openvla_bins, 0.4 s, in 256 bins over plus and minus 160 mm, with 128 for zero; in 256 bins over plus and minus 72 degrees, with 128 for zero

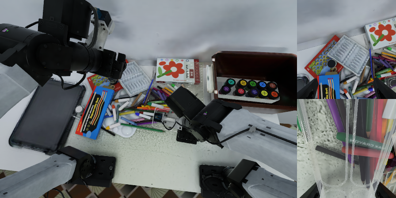R 136 88 528, 6 16 99, 18 -97 15, 81. L -115 -112 439, 23 -17 96, 94 29 -17, 88. Camera 557, -5 -37 -93

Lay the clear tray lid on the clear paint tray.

133 131 114 125 132 128 190 128 128 128 128 128 128 236
